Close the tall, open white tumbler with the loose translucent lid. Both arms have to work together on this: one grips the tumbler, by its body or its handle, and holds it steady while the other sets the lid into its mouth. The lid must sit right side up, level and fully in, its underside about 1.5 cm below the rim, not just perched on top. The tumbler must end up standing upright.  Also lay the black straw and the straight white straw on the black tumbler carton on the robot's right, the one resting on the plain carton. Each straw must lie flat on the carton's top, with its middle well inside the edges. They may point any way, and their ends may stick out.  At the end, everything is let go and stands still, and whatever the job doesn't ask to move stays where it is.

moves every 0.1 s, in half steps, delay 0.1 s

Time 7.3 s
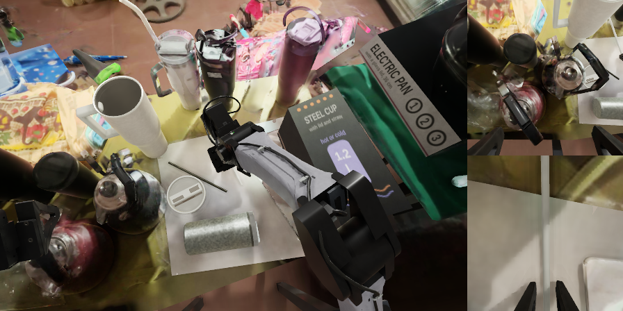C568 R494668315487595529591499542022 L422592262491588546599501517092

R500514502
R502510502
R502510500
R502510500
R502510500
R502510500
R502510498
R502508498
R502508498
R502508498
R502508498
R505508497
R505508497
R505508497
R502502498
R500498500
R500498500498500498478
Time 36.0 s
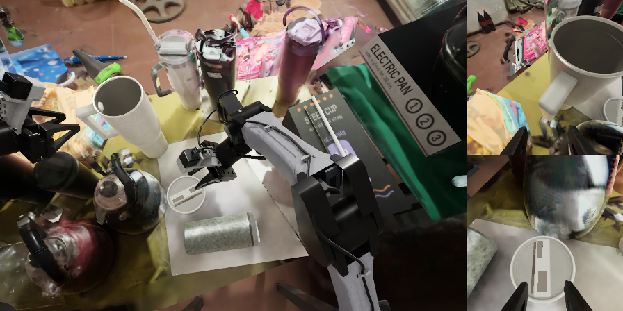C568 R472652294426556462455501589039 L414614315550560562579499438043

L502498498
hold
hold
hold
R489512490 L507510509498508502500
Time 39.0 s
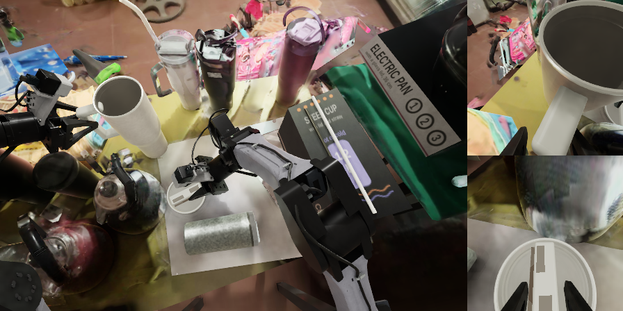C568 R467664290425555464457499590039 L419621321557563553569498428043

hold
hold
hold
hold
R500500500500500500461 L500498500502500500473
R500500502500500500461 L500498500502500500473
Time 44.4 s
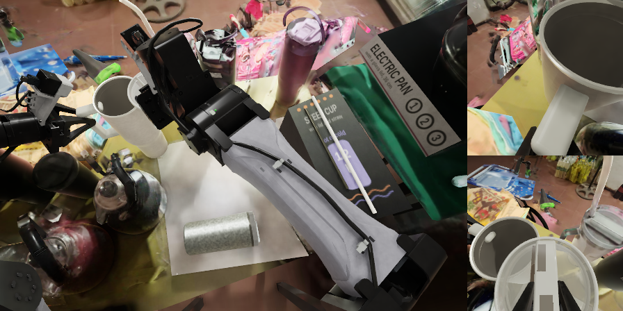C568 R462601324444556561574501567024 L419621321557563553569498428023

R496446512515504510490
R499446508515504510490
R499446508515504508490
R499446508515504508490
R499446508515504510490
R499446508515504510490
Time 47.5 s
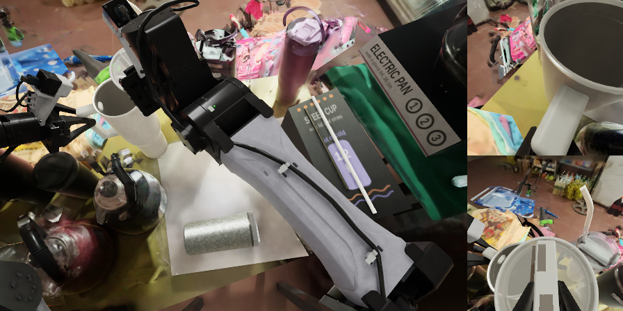C568 R458587325440544567575499567024 L419621321557563553569498428023

R430560506498492498490
R440560512498494498490
R446548512
R450538509502496500490
R456538508
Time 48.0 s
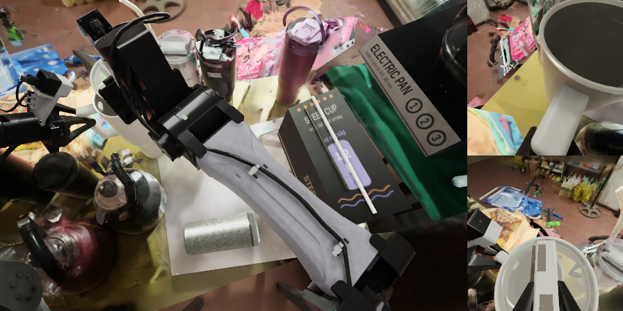C568 R449591324437544564571499570024 L419621321557563553569498428023

R460540510500496500490
R462546513
R464548513
R464552509
R467554507
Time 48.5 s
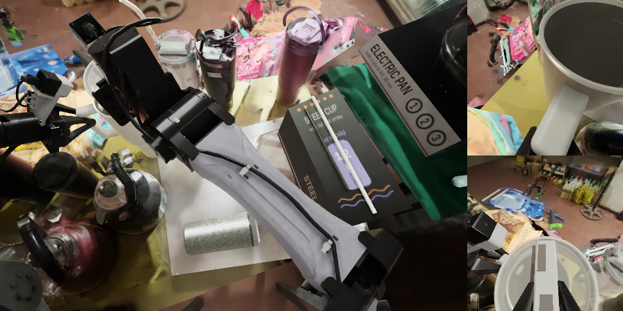C568 R446592324436542564570499571024 L419621321557563553569498428023

R469550508
R473552508
R477556509495498495490
R477558509495498495490
R477560509495498495490
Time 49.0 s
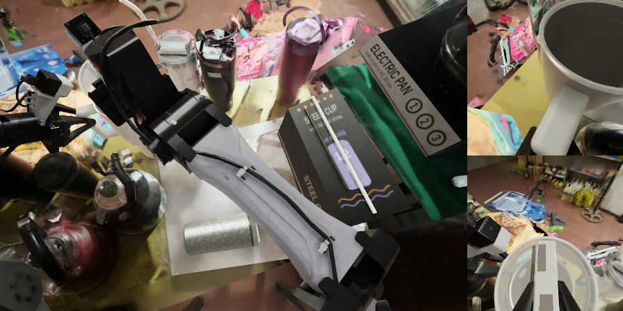C568 R445591323435540564570499572024 L419621321557563553569498428023

R478560509495498495490
R481556507495498493490
R488544502495498495490
R494522499
hold
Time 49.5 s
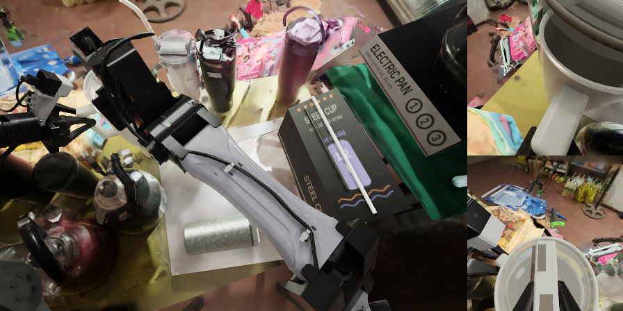C568 R442599325436544563570499572024 L419621321557563553569498428023

R500490500
R500490500
R500492498
R500494498
R500494498
R500494498
R500494498
R500494498
R500494498
R498496498
R497498495
R497500495
R497504495
R501506494498500498490
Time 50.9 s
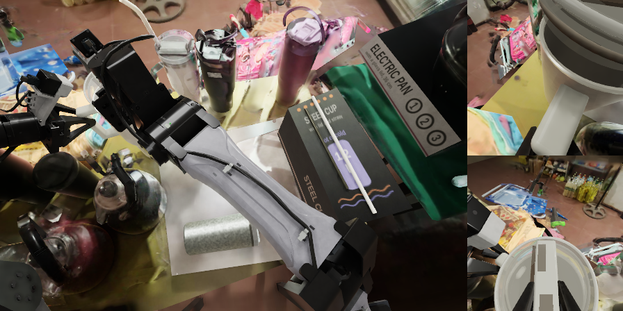C568 R442599324435544563569499572024 L419621321557563553569498428023

R503510494
R505510493497500495490
R505512491497500495490
R508514489495500493490
R508516489495500493490
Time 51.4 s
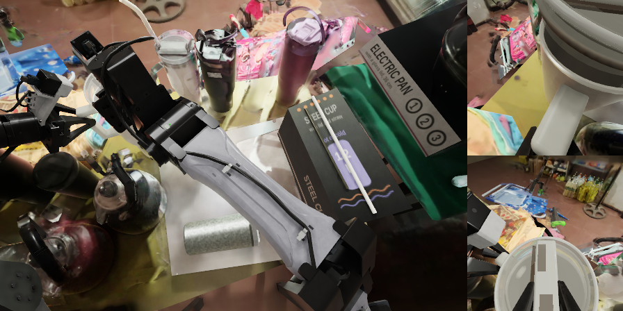C568 R442600324435544562569499572024 L419621321557563553569498428023

R508514489493500493490
R508518489493500491490
R505522491492500489490
R505524491490500488490
R503522492490500488490
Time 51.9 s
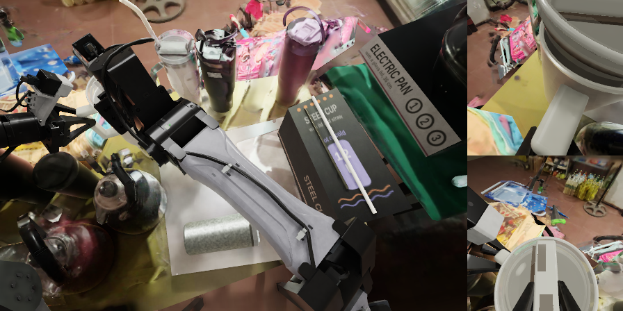C568 R442601324436546562569499572024 L419621321557563553569498428023

R501524496490500488490
R500530498490500488490
R501538496490500488490
R503538494492500489490
R503534496491500491490
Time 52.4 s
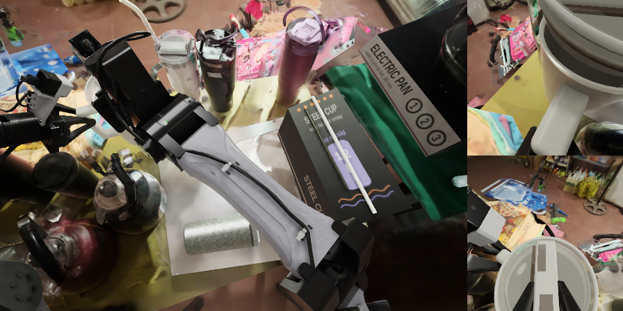C568 R442600324437547561569499572024 L419621321557563553569498428023

R503532496493500491490
R503532496493500491490
R501528496493500493490
R500522498495500493490
R500510498
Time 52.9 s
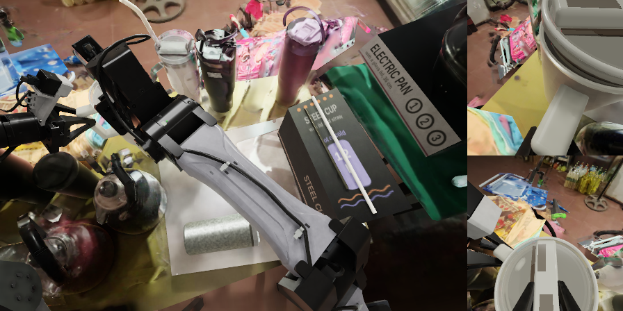C568 R442603323438551560569499572024 L419621321557563553569498428023

hold
hold
hold
R502500500500500500515
R502500500500500500515
R502500500500500500513
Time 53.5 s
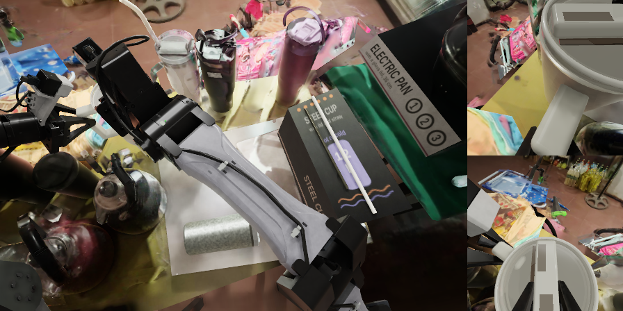C568 R442604323438552559569499572031 L419621321557563553569499428023

hold
hold
hold
R507484495 L500500500500500500522
R512470488 L500500500500500500522
R526448475 L500500500500500498513
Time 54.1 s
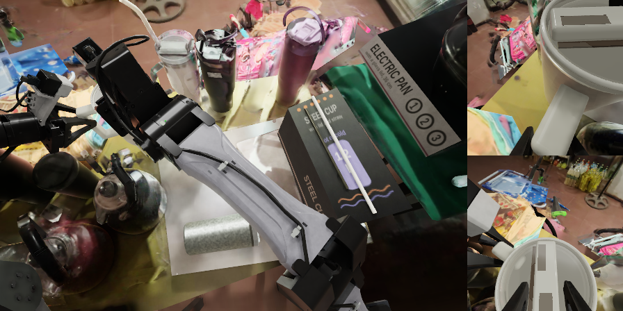C568 R442604323438552559569499573038 L419621321557563553569499428037

R540426463
R540422461
R544410458503500505500 L495492493
R542414460505502505500 L488486488
R535438467 L489484490
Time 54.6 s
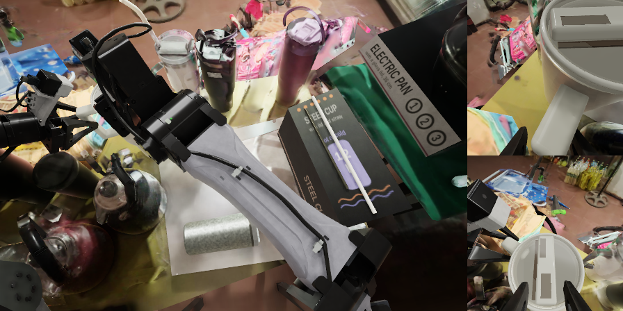C568 R446596319439553559569499573038 L419621321557563552569498428044

R523462477 L480472485504492499500
R516480486 L476468482506488499500
R514488490 L477466478506484499500
R513486492 L476470486508484499500
R513484492 L478484499506488499500
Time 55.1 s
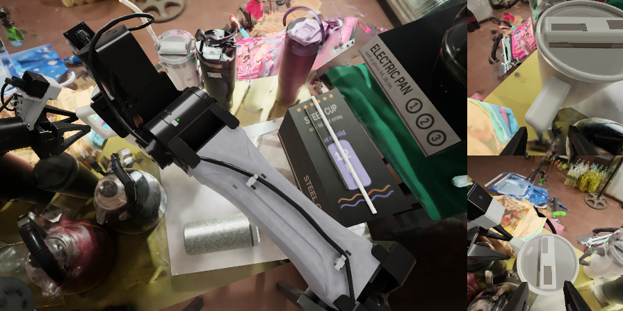C568 R448592316438553559568499573038 L417616316555563555573497431044

R511480494 L479494503506490499500
R511474495 L479500503504490499500
R507478497 L478496499504488499500
R504490501 L476486499506488499500
L476482499508488501500
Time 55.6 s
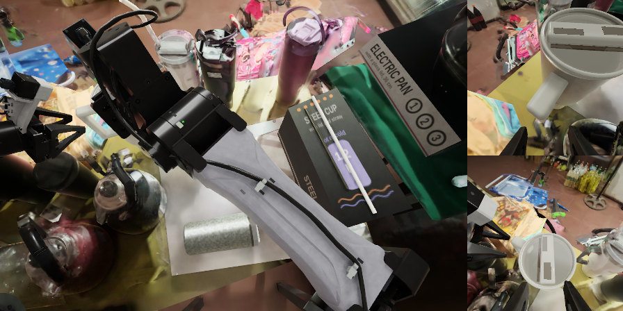C568 R450589315438551559569499573038 L416614314552562558576496436044

R497510504 L480488501506490501500
R497508504 L483496504504492501500
R497506504 L485504508504494501500
R497506504 L485508508
R497504504 L485506506
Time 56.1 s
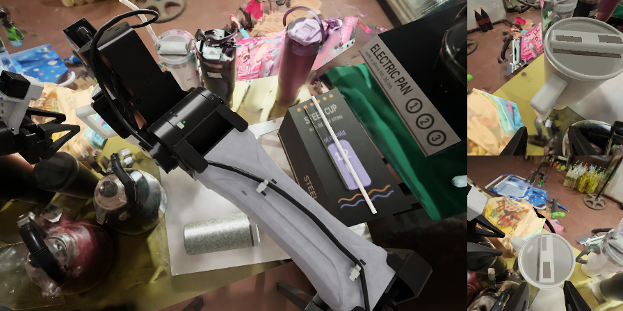C568 R450589315438552559569499572038 L415612313550561561579497438044

R497504504 L485502506
R497504504 L485502506
R498504502 L489502505
R497504504 L496502501
R498504502
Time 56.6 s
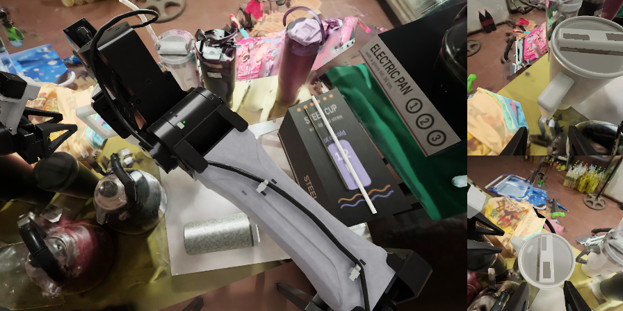C568 R450589315438552559569499572038 L413612314549560563580498440044

R498504502 L500504500
R498504502
R498504502
R498504502
R498504502
R498504502
R498502502
hold
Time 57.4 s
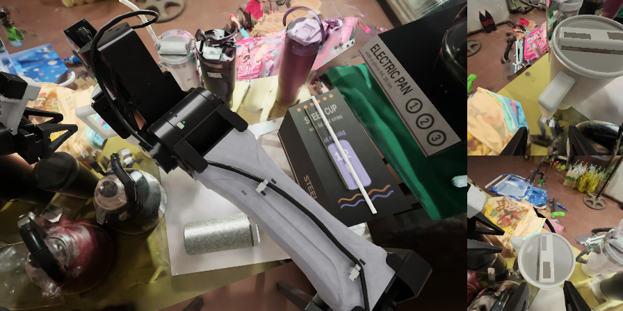C568 R450590315438552559569499572038 L413612314549560563580498440044

hold
hold
hold
hold
hold
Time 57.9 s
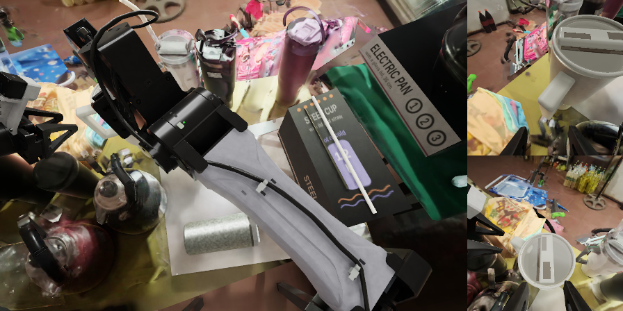C568 R450589315438552559569499572038 L413612314549560563580498440044

hold
hold
hold
hold
hold
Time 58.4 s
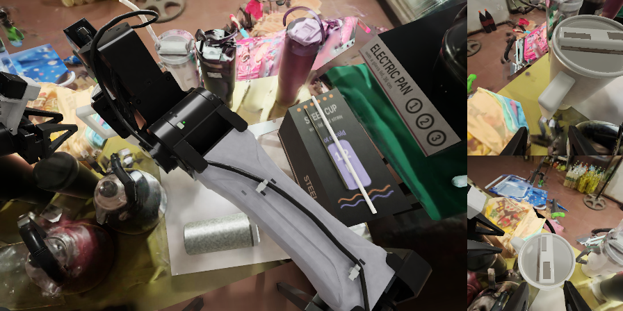C568 R450589315438552560569499572038 L413612314549560563580498440044

done
